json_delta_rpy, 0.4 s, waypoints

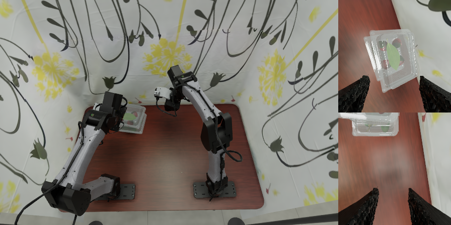R 374 -28 189, 13 36 -92, 98 -21 6, 44. L 285 206 244, 58 11 -80, 77 -38 51, 70. Camera -176 -32 969, 55 0 -84, -2 -100 -1

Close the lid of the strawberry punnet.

{"right": {"position": {"x": 0.1, "y": 0.0, "z": 0.2}, "rotation": {"roll": 0.0, "pitch": -0.1, "yaw": 0.0}, "grip": 0.48}, "left": {"position": {"x": -1.7, "y": 2.1, "z": -0.2}, "rotation": {"roll": 0.5, "pitch": 0.4, "yaw": 0.3}}}
